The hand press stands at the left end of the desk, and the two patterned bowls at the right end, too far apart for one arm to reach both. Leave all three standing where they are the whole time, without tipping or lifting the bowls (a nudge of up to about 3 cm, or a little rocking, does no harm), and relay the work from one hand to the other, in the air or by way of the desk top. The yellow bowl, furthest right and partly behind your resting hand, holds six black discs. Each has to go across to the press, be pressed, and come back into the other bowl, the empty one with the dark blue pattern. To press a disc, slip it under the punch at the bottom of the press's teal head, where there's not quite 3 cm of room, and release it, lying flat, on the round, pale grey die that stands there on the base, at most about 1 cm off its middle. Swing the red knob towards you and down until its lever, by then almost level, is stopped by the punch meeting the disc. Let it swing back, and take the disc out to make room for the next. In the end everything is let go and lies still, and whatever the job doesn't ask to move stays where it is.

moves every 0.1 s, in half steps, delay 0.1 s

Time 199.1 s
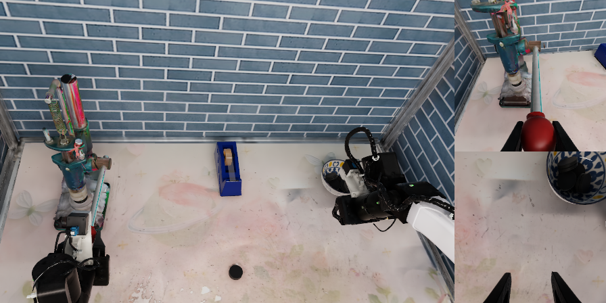C550 R601695371492592538598500521044 L457675337494536593600503505032

R502492496 L517700409421504487490
L517698409421504487490
L517698409421504487490
R502504498 L517696409421504487490
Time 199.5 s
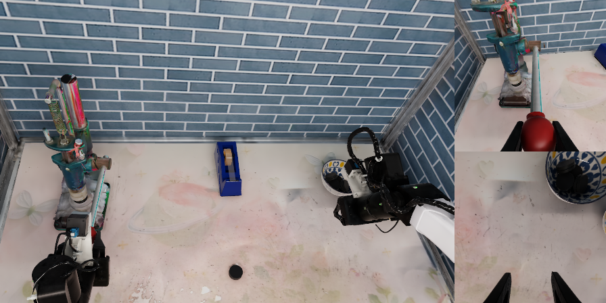C550 R601693370491592539598500521044 L457676337494536593600503505032

L517696409421504487490
L517696409421504487490
L517696409421504487490
L517696409421504487490
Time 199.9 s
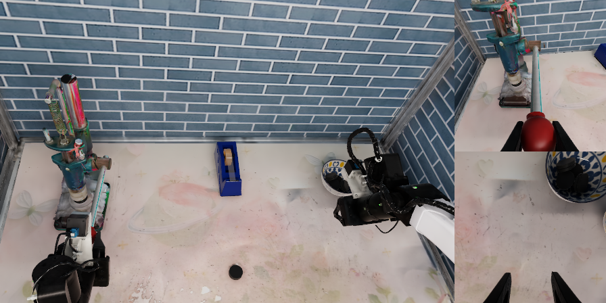C550 R601694370491592539598501520044 L457676337494536593600503505032

L517696409421504487490
L517696409421504487490
L517696409421504487490
L517696409421504487490
L500500500500500500490
hold
L500508498
L500514496
L500516496494500499490
L500516496494500499490
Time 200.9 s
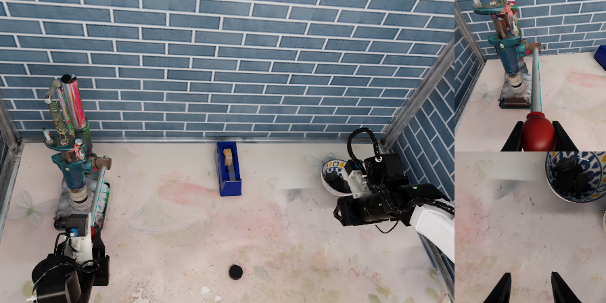C550 R601694370491592539598501520044 L457675337494535594600503505032

L500518496492500499490
L500518496492500499490
L500518496492500499523
L500518496494500499523
L500514498494500499516
hold
